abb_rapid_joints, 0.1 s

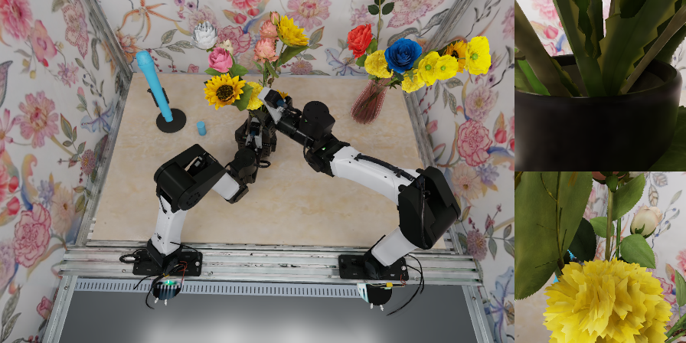R joints 41 93 62 34 -14 -17, 359 59 312, 58 82 5, 77 -56 31, 30. L joints -43 117 42 79 -31 3, 409 40 144, 98 -20 7, -20 -98 -1, 83. Camera -157 45 907, 46 0 -89, 2 -100 1
T_ROB_R: MoveAbsJ [41.2,92.7,61.7,33.7,-13.9,-17.2], vmax, fine, tool0;
T_ROB_R: g_MoveTo 30.2;
T_ROB_L: MoveAbsJ [-43.3,116.8,42.4,79.2,-31.4,2.9], vmax, fine, tool0;
T_ROB_L: g_MoveTo 83.0;

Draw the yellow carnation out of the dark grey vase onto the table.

T_ROB_R: MoveAbsJ [41.9,94.7,63.3,33.5,-12.5,-18.3], vmax, fine, tool0;
T_ROB_R: g_MoveTo 29.5;
T_ROB_L: g_MoveTo 41.8;
